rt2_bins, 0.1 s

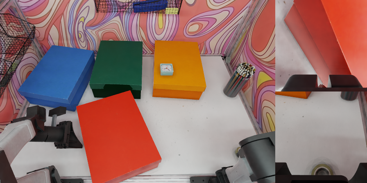R 117 -449 19, 75 13 -65, 17 -99 -1, 41. L 149 233 56, 24 -66 -71, -20 -75 63, 0. Camera -110 3 768, 60 -1 -80, -2 -100 1

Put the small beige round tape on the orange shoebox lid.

0 133 127 137 127 130 129 152 128 128 128 128 128 128 254
